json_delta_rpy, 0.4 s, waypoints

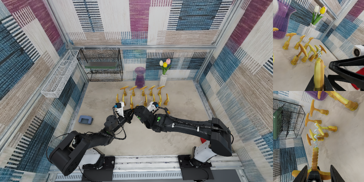R 282 48 203, 79 32 -53, -37 -45 -82, 35. L 284 82 192, 71 -70 -2, -57 -60 56, 12. Camera -113 60 883, 63 0 -78, -1 -100 -1

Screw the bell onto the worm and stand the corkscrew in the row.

{"right": {"position": {"x": 10.5, "y": -81.0, "z": -39.0}, "rotation": {"roll": -24.8, "pitch": -2.7, "yaw": 16.0}, "grip": 0.59}, "left": {"position": {"x": -0.1, "y": 0.1, "z": 1.5}, "rotation": {"roll": -0.3, "pitch": -0.3, "yaw": 0.0}, "grip": 0.00}}
